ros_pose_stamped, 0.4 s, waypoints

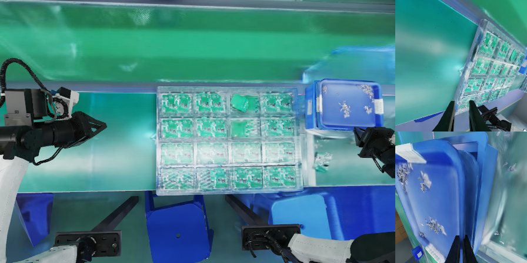R 367 -592 103, 59 -3 -81, -81 4 -59, 4. L 373 229 168, 20 -54 -82, 30 -76 57, 17. Camera 295 -2 816, 10 -7 -99, -1 -100 7
right_pose: {position: {x: 0.3671, y: -0.5915, z: 0.1031}, orientation: {x: -0.657, y: 0.687, z: -0.225, w: 0.214}}
right_gripper: {position: 0.0041}
left_pose: {position: {x: 0.3732, y: 0.2292, z: 0.1685}, orientation: {x: 0.937, y: 0.177, z: 0.052, w: 0.296}}
left_gripper: {position: 0.0173}

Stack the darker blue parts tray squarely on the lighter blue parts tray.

right_pose: {position: {x: 0.3681, y: -0.5915, z: 0.1036}, orientation: {x: -0.658, y: 0.685, z: -0.230, w: 0.214}}
right_gripper: {position: 0.0183}
left_pose: {position: {x: 0.3731, y: 0.2292, z: 0.1684}, orientation: {x: 0.937, y: 0.177, z: 0.052, w: 0.296}}
left_gripper: {position: 0.0177}
